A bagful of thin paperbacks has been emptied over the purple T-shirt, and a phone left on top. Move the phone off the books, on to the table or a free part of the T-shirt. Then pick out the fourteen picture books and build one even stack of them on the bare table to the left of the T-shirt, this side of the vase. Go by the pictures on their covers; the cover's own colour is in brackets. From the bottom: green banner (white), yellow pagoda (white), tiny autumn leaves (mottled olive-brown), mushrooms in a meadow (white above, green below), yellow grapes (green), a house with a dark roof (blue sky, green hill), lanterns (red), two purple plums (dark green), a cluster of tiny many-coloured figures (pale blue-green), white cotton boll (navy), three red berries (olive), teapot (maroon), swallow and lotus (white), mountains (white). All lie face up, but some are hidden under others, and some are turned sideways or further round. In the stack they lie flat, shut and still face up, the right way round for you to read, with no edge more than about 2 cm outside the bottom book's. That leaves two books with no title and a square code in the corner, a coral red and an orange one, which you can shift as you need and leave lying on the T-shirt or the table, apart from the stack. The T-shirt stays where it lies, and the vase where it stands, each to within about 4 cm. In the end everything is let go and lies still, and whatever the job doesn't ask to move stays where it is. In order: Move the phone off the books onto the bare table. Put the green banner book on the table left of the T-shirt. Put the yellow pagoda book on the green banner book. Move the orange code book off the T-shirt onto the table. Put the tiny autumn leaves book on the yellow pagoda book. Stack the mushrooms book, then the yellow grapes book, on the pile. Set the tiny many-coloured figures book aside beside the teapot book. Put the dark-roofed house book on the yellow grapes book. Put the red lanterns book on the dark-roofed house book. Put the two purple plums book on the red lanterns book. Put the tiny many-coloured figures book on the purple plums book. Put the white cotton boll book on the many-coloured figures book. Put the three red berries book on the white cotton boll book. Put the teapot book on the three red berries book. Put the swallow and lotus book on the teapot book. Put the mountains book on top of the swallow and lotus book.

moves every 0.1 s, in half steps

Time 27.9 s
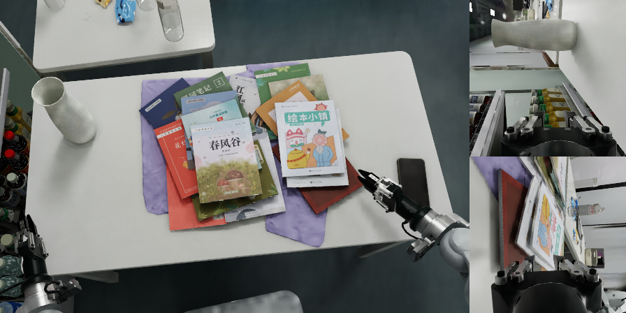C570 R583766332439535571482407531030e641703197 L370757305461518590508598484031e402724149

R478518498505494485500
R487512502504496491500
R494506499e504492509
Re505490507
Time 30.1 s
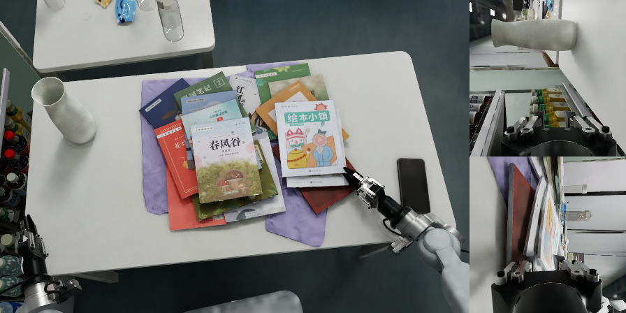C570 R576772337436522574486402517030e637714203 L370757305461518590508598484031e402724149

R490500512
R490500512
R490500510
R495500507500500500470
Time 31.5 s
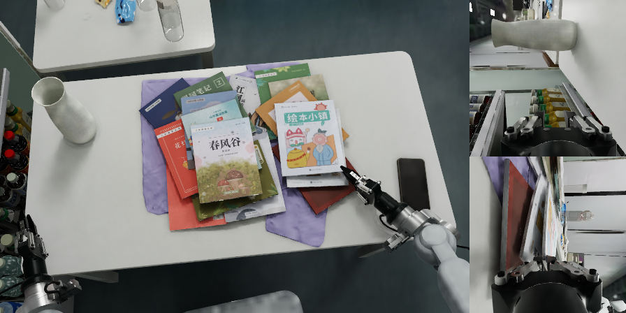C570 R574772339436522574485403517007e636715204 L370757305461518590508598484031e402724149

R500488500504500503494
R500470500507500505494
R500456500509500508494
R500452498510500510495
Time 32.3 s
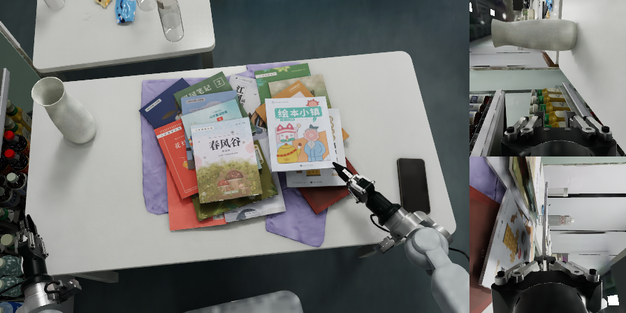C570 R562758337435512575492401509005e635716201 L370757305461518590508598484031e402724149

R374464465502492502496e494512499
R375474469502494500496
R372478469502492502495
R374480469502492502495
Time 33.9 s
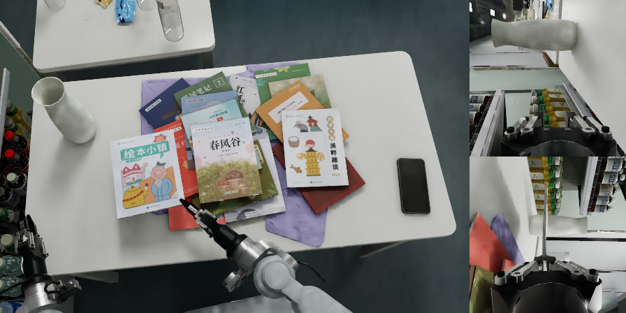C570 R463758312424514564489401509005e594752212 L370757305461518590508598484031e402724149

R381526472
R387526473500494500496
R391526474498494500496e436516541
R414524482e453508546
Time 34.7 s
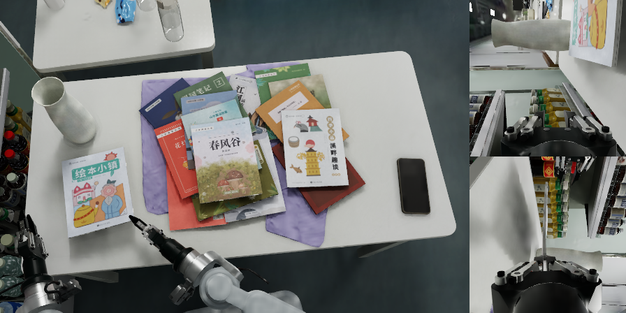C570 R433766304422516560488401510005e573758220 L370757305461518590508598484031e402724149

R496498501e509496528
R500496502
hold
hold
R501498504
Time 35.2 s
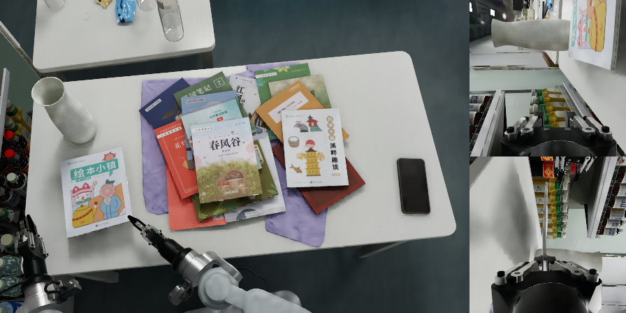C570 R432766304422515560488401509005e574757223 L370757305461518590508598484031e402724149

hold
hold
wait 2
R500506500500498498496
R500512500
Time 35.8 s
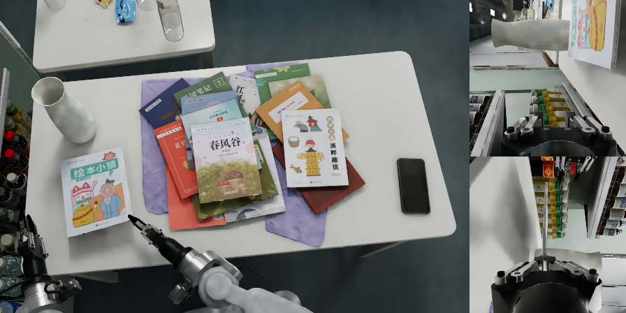C570 R432766305422515560488401509005e574757224 L370757305461518590508598484031e402724149

R498526498503500496496
R497536495e508496526
R495544493503500494496e509494530
R497544495505498493496
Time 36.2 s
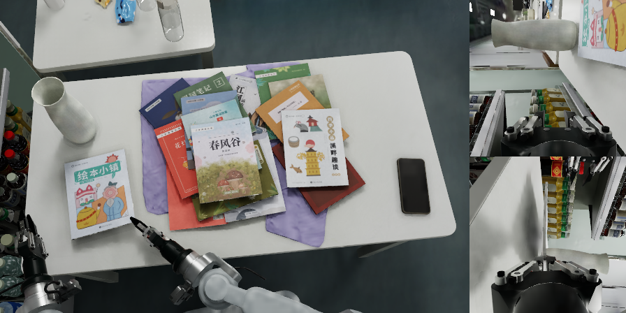C570 R432773304422516561485401506005e575756227 L370757305461518590508598484031e402724149

R495536495492500488522
R496530499479502480522
R492508501477502482516e487494540
R490502500477500484500e483492548
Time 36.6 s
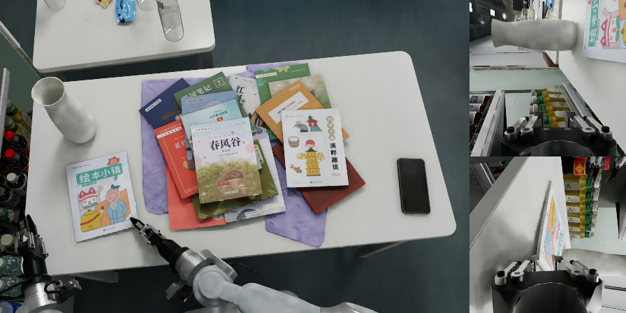C570 R432780305426535558472406521025e574756231 L370757305461518590508598484031e402724149

R513496476488498490500
R533486453
R564474459495502495505
R582450482493502493505
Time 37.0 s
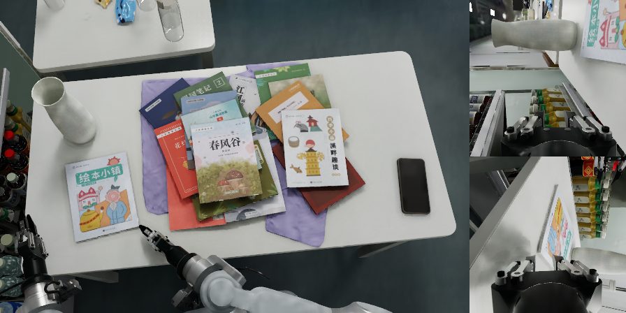C570 R441776299429542556467409526028e581754231 L370757305461518590508598484031e402724149

R602436510495504495500
R616454519491506492500
R622462522492506490500e580472482
R620460522494504491500e579468478
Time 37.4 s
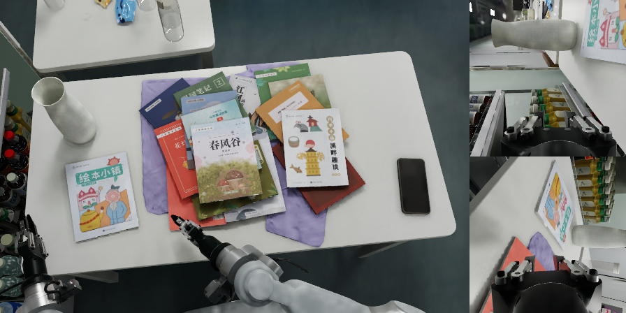C570 R462768303433548557463412531030e596749231 L370757305461518590508598484031e402724149

R622474520493506493500
R626484523493506493500
R627496519493506493500
R628496521497506493500
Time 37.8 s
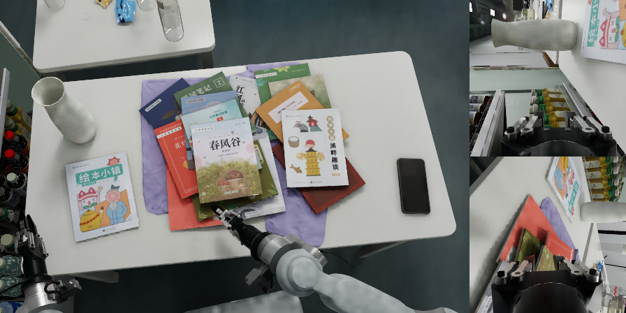C570 R490764308438555557460416537030e617736226 L370757305461518590508598484031e402724149

R629502519497506495500
R631502520498506498500
R631504518
R631508516500506498500
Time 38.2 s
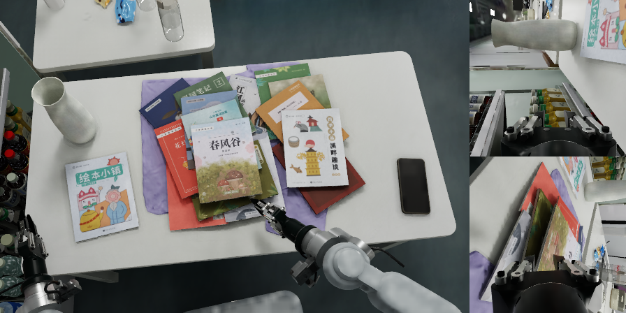C570 R516763313440554559462416539030e636715219 L370757305461518590508598484031e402724149

R633510518502508498500e564376461
R633514516502506500500e552368471
R635520518504506503500
R637528519506506501500
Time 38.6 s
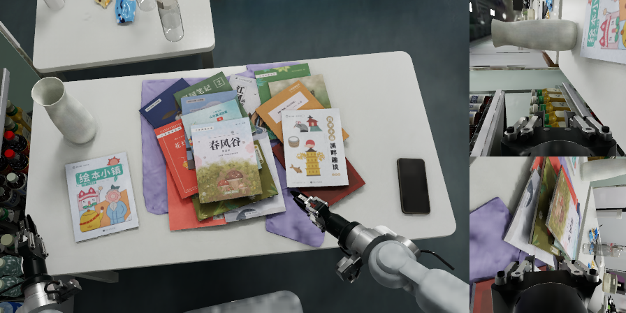C570 R542763317440549564467413536030e646691212 L370757305461518590508598484031e402724149

R638534515506506503500
R639532517505508505500
R639530519507510505500
R631526520507508505500
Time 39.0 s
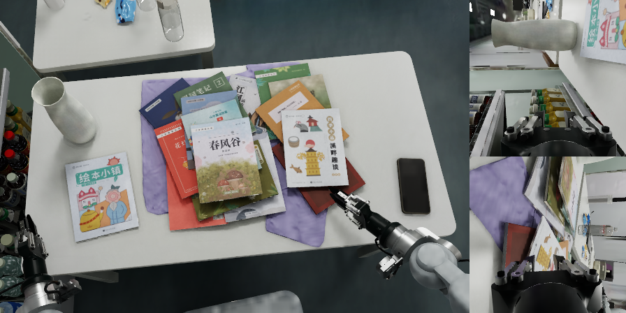C570 R567767321440541568473409531030e646686203 L370757305461518590508598484031e402724149

R609528516506508503500
R591526513506506503500
R558520504
R540516503500504500500
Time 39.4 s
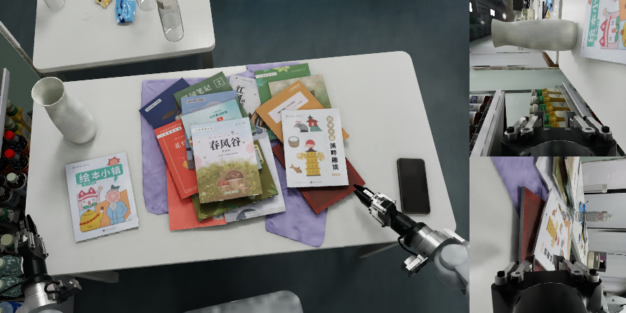C570 R582770323441537572476407529030e646688200 L370757305461518590508598484031e402724149

R516508499
R507508497
R503506496
R503506496
R501506496
R501506496
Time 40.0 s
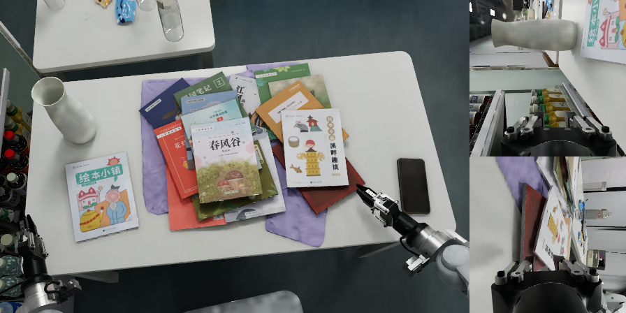C570 R583771323442537572477407529030e646688200 L370757305461518590508598484030e402724149

R500504498
hold
hold
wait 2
R497510506507500505500
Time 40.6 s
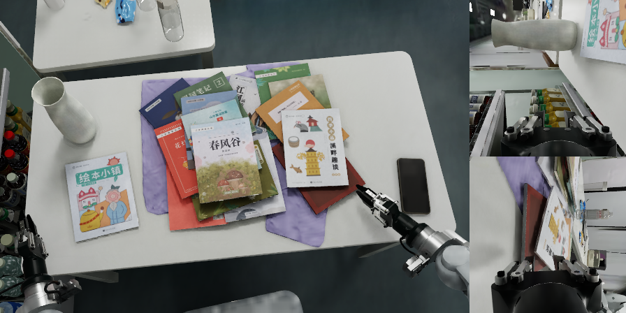C570 R583771324441536572477407528030e645689200 L370757305461518590508598484030e402724149

R492518511514500511500
R494526511516500513500
R493524515516502513500
R491516519509502508500
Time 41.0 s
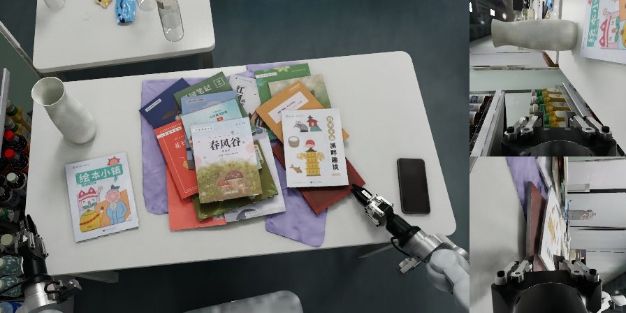C570 R581775326439523576485403518030e643699202 L370757305461518590508598484030e402724149

R488506520
R488496522
R492498511
R493500507
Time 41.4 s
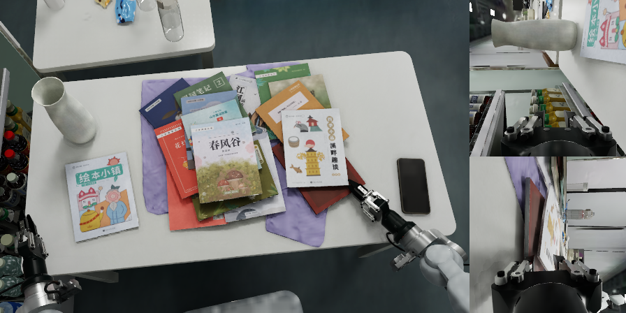C570 R579775329439522576486402517030e642703203 L370757305461518590508598484030e402724149

R492500509
R492498513
R492500513
R492500513
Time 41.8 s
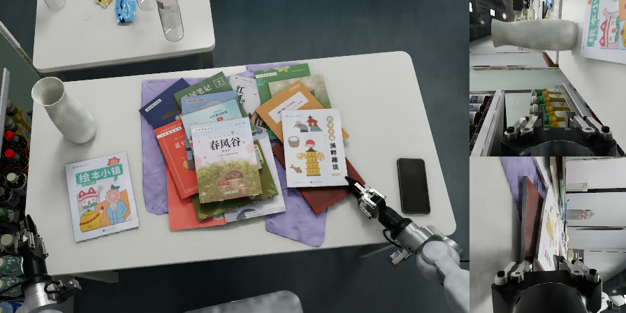C570 R577775331438522576486402517030e641705204 L370757305461518590508598484030e402724149

R495502507500500500470
R500502502500500500470
R500500500500500500481
R502498500500500500493
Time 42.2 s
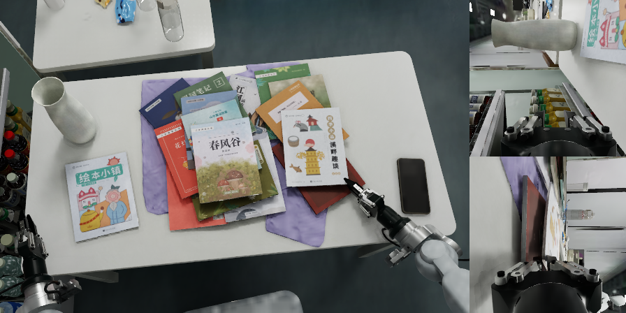C570 R576776332438522576486402517007e641705205 L370757305461518590508598484030e402724149

R502498500500500500493
R502498500500500500493
R502500500
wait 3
R500492500
R500484500504500503493
R498466502507500505493
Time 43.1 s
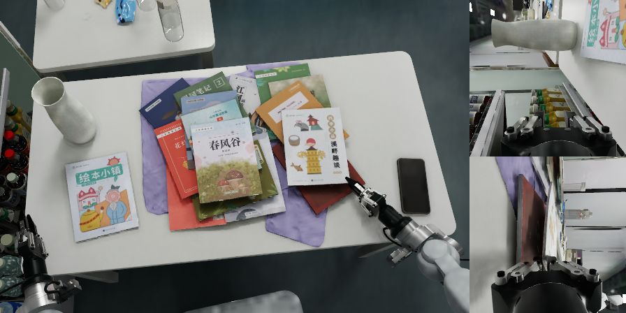C570 R577773332438520576488402515007e641704204 L370757305461518590508598484030e402724149

R498454500509500508494
R496444499511500508494
R494442499513500508495
R448440493509498506495
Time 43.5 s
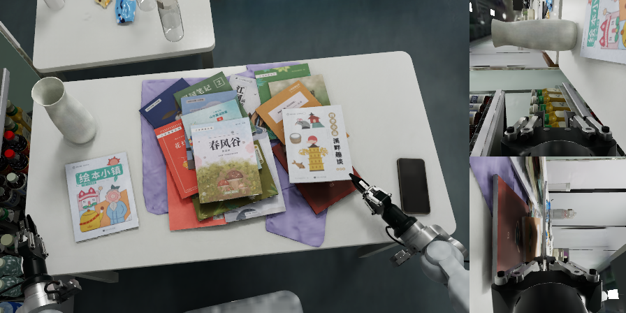C570 R576763332438512578492401509005e642702203 L370757305461518590508598484030e402724149

R405438487502496502496
R372440477502492502496
R370444478502492502496
R368466478502492502496
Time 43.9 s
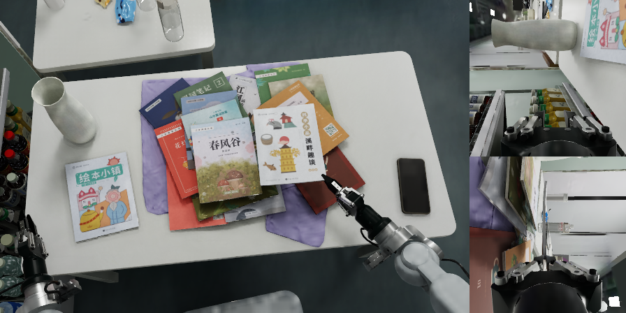C570 R557756328436513576491401510005e642702202 L370757305461518590508598484030e402724149

R366474478502492502496
R366484478501494504496
R366480478501494504496
R366482478502492502496
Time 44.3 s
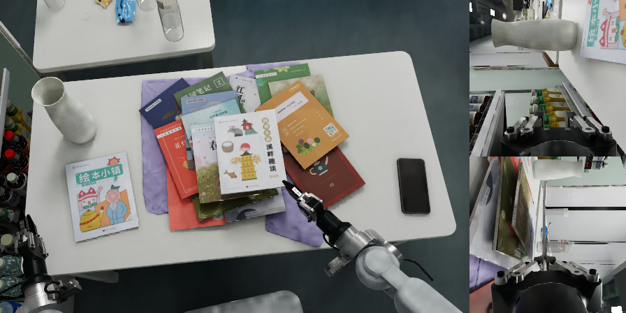C570 R528755324433514573490401510005e635716205 L370757305461518590508598484030e402724149

R365478480502492502496
R367484480501494504496
R368488478501494504496
R368496478502494502496
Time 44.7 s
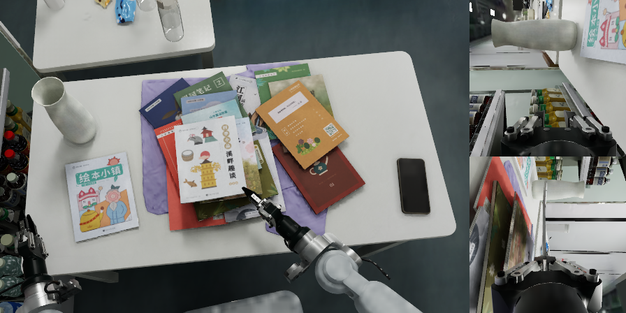C570 R502755319430515570489401510005e623732209 L370757305461518590508598484030e402724149

R369494480502494502496
R372500479500494502496
R374502477502494502496
R373502473502494502496
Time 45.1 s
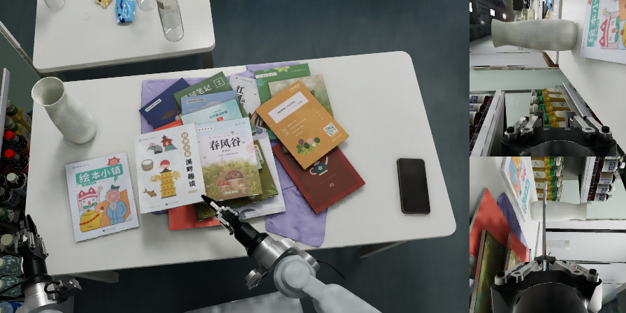C570 R477757315427515567489401509005e607745214 L370757305461518590508598484030e402724149

R373506471500494502496
R373506471500494502496
R375510471500494500496
R381508472500494500496
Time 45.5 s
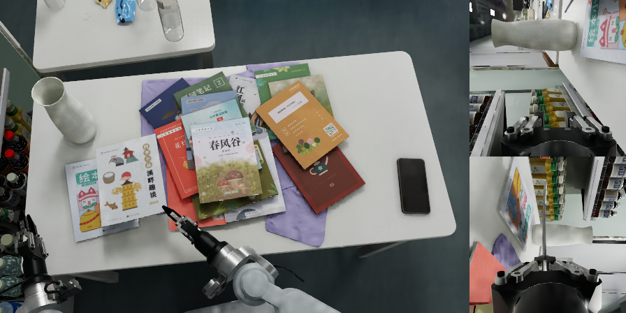C570 R452760308425516564488401510005e589754218 L370757305461518590508598484030e402724149

R385508473500494500496
R406506481
R424504484502496500496
R451500491e473500536
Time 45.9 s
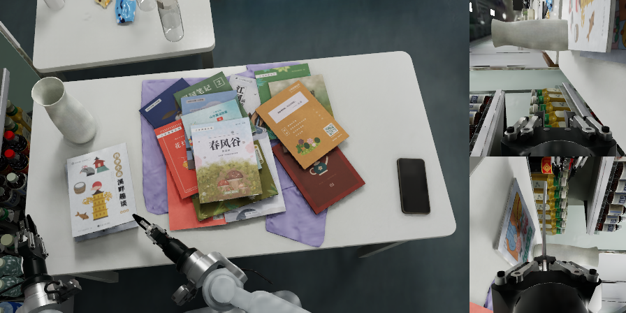C570 R435763304423516562487401510005e576757221 L370757305461518590508598484030e402724149

R467496494e489498541
R482490497
R492492499
R496490501
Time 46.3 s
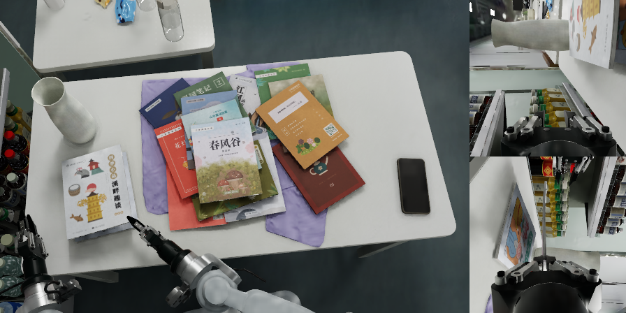C570 R432764304423516562487401510005e575757225 L370757305461518590508598484030e402724149

R496488501
R496488501
R496488501
R498490502
R498492500
R498494500
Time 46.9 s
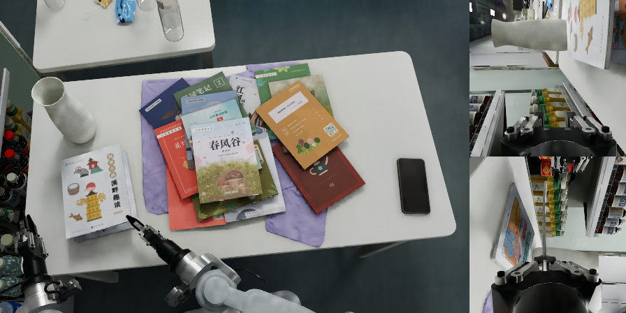C570 R432763304423516562487401509005e574757225 L370757305461518590508598484030e402724149

R498496500
hold
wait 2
R500504500
R500508498
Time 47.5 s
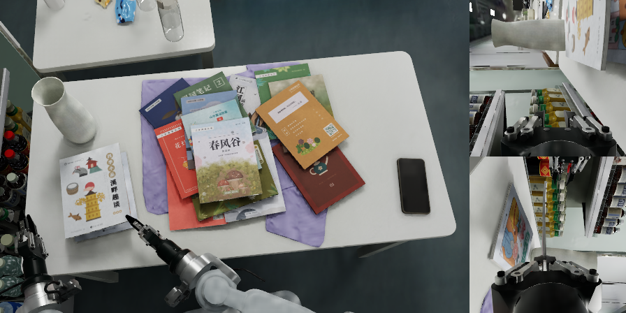C570 R432762304423515562488401509005e574757226 L370757305461518590508598484030e402724149

R499524496498502498496
R499538494e501498508
R497544491501502496496e503498509
R501546496503502494496
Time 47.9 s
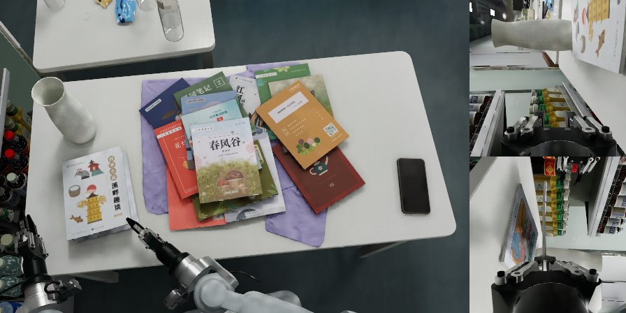C570 R431767303424515563487401508005e574757227 L370757305461518590508598484030e402724149

R500546498490502486522
R500544500479502480522
R496528501477502480517
R498528502477502480500
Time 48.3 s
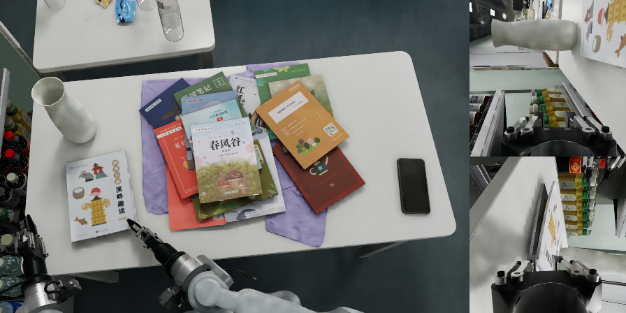C570 R431776303428535561473406522025e571757229 L370757305461518590508598484030e402724149

R516510479479500480500
R535496455480500478500e513494519
R560462472487500483500
R577438502494500491500
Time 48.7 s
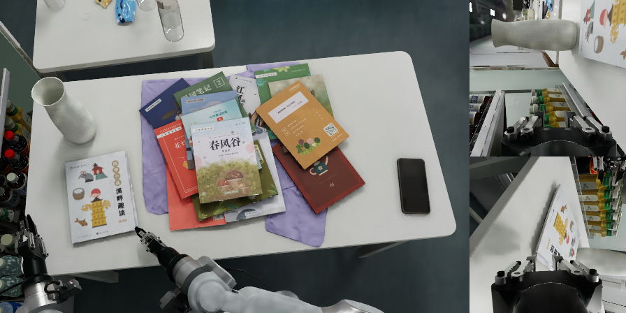C570 R440773297434551555461414533025e575755233 L370757305461518590508598484030e402724149

R602442533495502493500
R610454542493502493500
R619458552495504493500e575478503
R617456552495504493500e571476499
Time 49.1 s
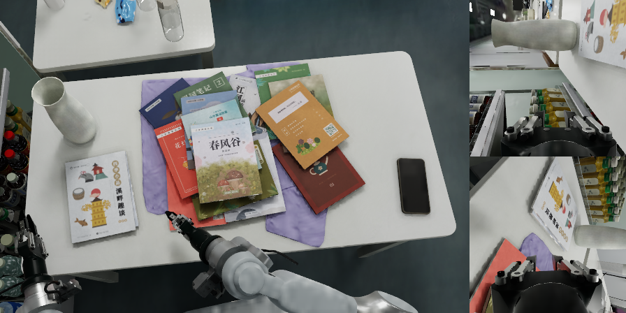C570 R462763306438557554457418537025e589750237 L370757305461518590508598484030e402724149

R621472548493504493500
R623478553497504493500
R626492553497504493500
R627502552497504495500
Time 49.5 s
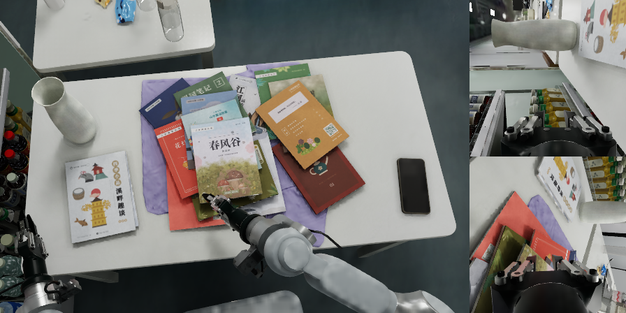C570 R485758316440560553455420540025e606742236 L370757305461518590508598484030e402724149

R628506554499504496500
R629508552498504498500
R631510552
R634514555500506498500
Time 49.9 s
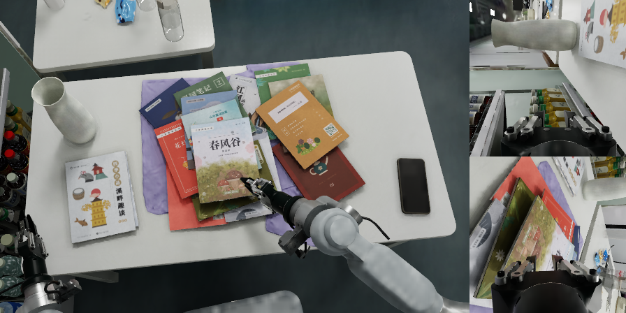C570 R510758326440560554456420540025e623730229 L370757305461518590508598484030e402724149

R632518555502508500500
R633526551502506500500
R635530551502506502500
R637532553504506503500
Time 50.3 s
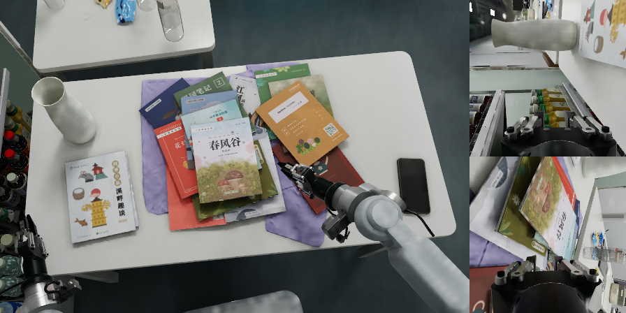C570 R534760337440555558460416538025e634719221 L370757305461518590508598484030e402724149

R635534551505506505500
R637534551505506507500
R637536551505506507500
R639534552507508507500
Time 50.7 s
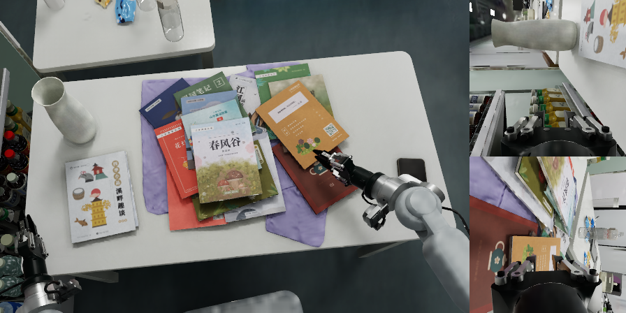C570 R558763347437546562467411533025e637714217 L370757305461518590508598484030e402724149

R631542548507508507500
R624550545507506507500
R601546539505506507500
R586540532503506505500e499498526
